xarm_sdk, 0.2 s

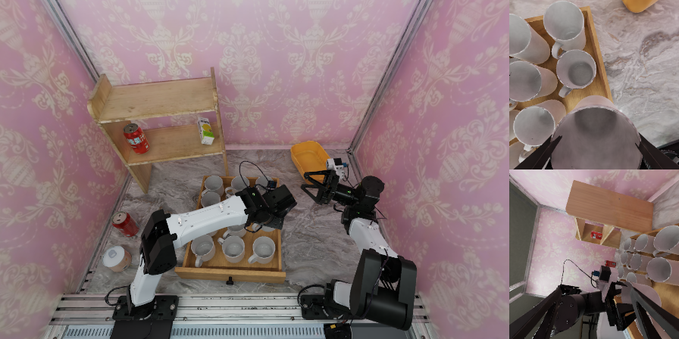R 310 -221 294, 40 92 2, 21 -8 -97, 94. L 260 -99 153, 40 -15 -90, -28 -96 4, 74. Camera -125 -55 890, 63 0 -77, 0 -100 -1
right.set_servo_cartesian([309.8, -220.7, 294.1, -89.1, -12.8, -23.8])
right.set_gripper_position(843)
left.set_servo_cartesian([259.6, -99.1, 152.9, 177.7, -25.1, -15.2])
left.set_gripper_position(664)

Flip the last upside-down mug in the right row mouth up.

right.set_servo_cartesian([314.7, -224.4, 280.5, -89.7, -8.7, -24.3])
right.set_gripper_position(847)
left.set_servo_cartesian([261.1, -88.2, 148.4, 180.8, -24.7, -16.0])
left.set_gripper_position(558)
